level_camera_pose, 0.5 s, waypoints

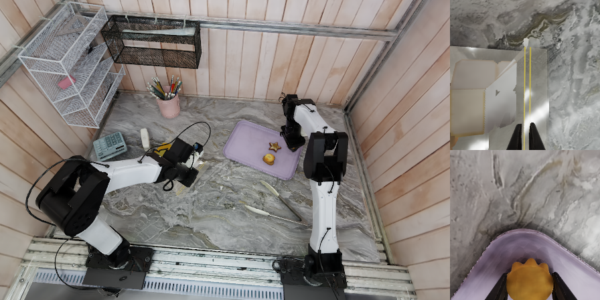R 301 823 577, 20 98 3, 23 -2 -97, 41. L -115 807 427, 25 89 37, 82 0 -57, 7. Camera 842, 2 83 56, 100 -2 0
R575706394520598503523498403041 L471702357525589537582500443007

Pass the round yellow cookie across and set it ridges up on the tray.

R575702394520598503523498403039 L476686350524591534582500443006
